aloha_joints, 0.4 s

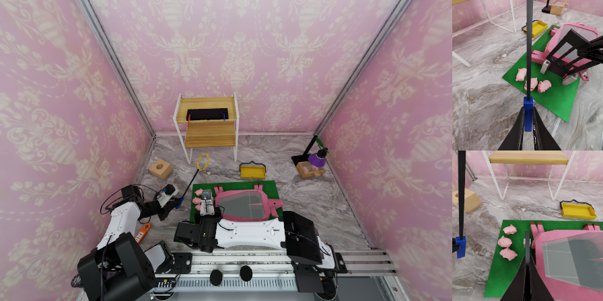R joints 84 125 99 -50 56 72, 194 135 128, 84 3 -55, 5 -100 2, 6. L joints 32 69 33 -49 54 83, 218 284 106, 47 -65 -59, -81 -59 1, 13. Camera -51 64 797, 63 0 -77, 0 -100 0
[0.567, 1.213, 0.575, -0.848, 0.934, 1.453, 0.14, 1.458, 2.187, 1.734, -0.867, 0.974, 1.253, 0.06]

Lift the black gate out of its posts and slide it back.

[0.567, 1.216, 0.574, -0.848, 0.934, 1.453, 0.00, 1.482, 2.197, 1.736, -0.887, 0.984, 1.304, 0.00]
